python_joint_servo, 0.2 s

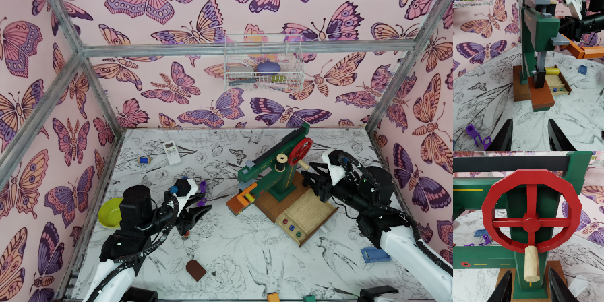R joints 7 63 34 16 -32 -7, 339 -164 247, 75 64 -19, 65 -76 0, 37. L joints -10 44 32 -11 46 16, 235 140 250, 51 -82 -25, -85 -53 1, 38. Camera -108 70 880, 64 1 -77, 0 -100 -2
right.servo_j([0.130, 1.099, 0.588, 0.285, -0.552, -0.121])
right.gripper.move(0.037)
left.servo_j([-0.178, 0.774, 0.565, -0.184, 0.803, 0.284])
left.gripper.move(0.038)

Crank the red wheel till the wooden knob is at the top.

right.servo_j([0.152, 1.140, 0.602, 0.332, -0.521, -0.108])
left.gripper.move(0.037)
